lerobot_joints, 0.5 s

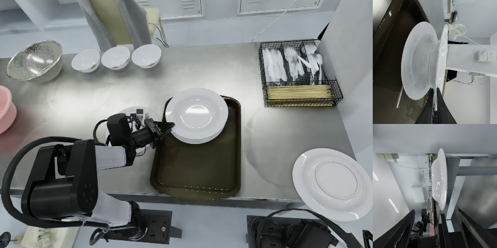R joints -129 143 59 -90 -44 -85, 14 -399 29, 99 12 -8, -8 -1 -100, 74. L joints 10 91 23 33 58 -59, 326 140 89, 58 -76 -31, 18 -25 95, 4. Camera -24 -23 713, 49 15 -86, 7 -99 -13
{"right_j1.pos": -128.8, "right_j2.pos": 142.6, "right_j3.pos": 59.2, "right_j4.pos": -90.5, "right_j5.pos": -43.8, "right_j6.pos": -85.2, "right_grip.pos": 81, "left_j1.pos": 9.8, "left_j2.pos": 91.1, "left_j3.pos": 22.8, "left_j4.pos": 33.4, "left_j5.pos": 58.0, "left_j6.pos": -59.2, "left_grip.pos": 4}

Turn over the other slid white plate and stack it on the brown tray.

{"right_j1.pos": -125.6, "right_j2.pos": 150.0, "right_j3.pos": 59.7, "right_j4.pos": -89.5, "right_j5.pos": -47.1, "right_j6.pos": -89.0, "right_grip.pos": 41, "left_j1.pos": 9.8, "left_j2.pos": 101.0, "left_j3.pos": 22.7, "left_j4.pos": 43.9, "left_j5.pos": 58.3, "left_j6.pos": -59.6, "left_grip.pos": 0}
